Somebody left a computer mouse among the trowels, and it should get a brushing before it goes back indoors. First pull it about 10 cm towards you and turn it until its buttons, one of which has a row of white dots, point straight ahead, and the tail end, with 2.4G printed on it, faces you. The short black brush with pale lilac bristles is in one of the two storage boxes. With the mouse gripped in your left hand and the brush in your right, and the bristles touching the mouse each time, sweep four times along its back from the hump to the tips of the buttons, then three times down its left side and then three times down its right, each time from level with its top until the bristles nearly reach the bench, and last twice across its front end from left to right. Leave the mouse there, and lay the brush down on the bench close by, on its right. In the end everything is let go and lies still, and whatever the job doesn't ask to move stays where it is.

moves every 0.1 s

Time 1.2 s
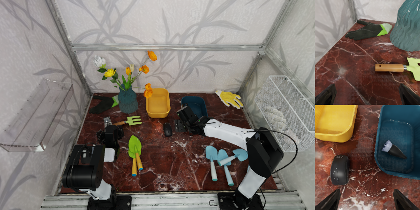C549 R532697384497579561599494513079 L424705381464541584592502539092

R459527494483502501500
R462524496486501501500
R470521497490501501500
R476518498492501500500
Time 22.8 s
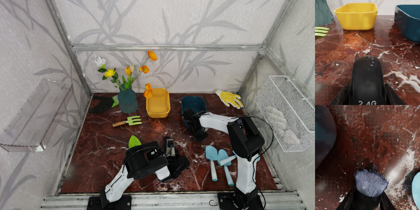C549 R559722377526595514561495421038 L509722363493529595600498508051

R503508506505502497490 L500504499
R504504504504501496490 L500504499
R505501502504501496490 L500504499
R506501501503501496490 L500504499
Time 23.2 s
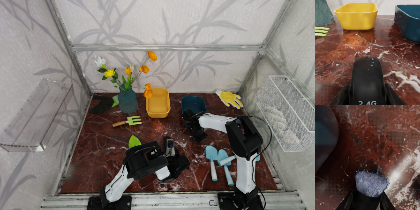C549 R558723378526595516561496421038 L509722363493529595600498508051

R506501501503501496490 L500504499
R506501500502501496490 L500504499
R506501500502501497490 L500504499
R506501500 L500504499
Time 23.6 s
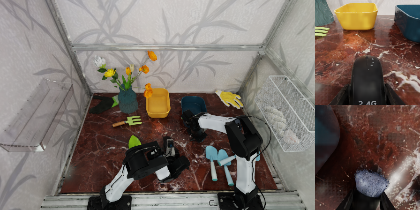C549 R558723378528594518561497421038 L509722363493529595600498508051

R504501499 L500504499
R504501499 L500504499
R504501498 L500504499
R503501498 L500504499
R503501498499501500524 L500504499
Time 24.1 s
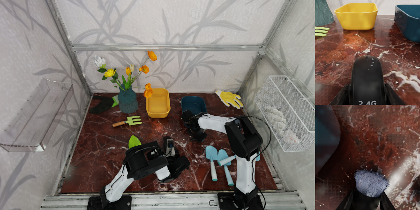C549 R559723378529594518561497421038 L509722363493529595600498508051

R503501498499501500524 L500504499
R503501498499501500522 L500504499
R502499501 L500504499
R501498502 L500504499
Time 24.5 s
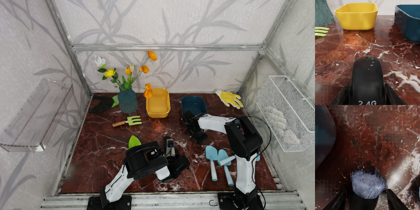C549 R559724377529594517561496421060 L509722363493529595600498508051

R501498502 L500504499
R499484503502500501500 L500504499
R497469504504500502500 L500504499
R496456504503493504500 L500504499
